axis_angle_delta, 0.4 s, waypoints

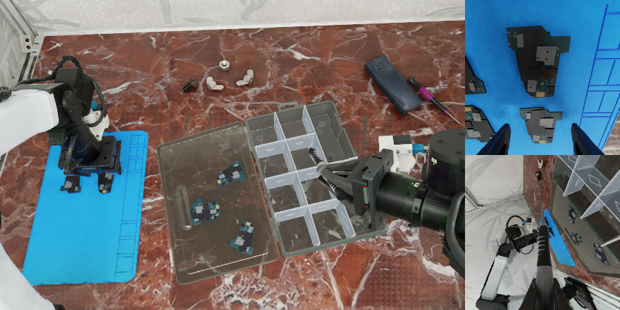R 240 -117 200, 49 76 -43, -42 -23 -88, 13. L 335 304 23, 0 0 -100, 4 -100 0, 59. Camera 5 -9 726, 46 6 -89, 1 -100 -6

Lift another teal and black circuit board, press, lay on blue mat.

right position: -0.1 -0.1 -0.2; rotation: -0.38 0.92 -0.07 0.9; gripper: 0.0
left position: 0.3 0.0 1.7; rotation: -0.14 -0.98 -0.10 2.8; gripper: 6.0
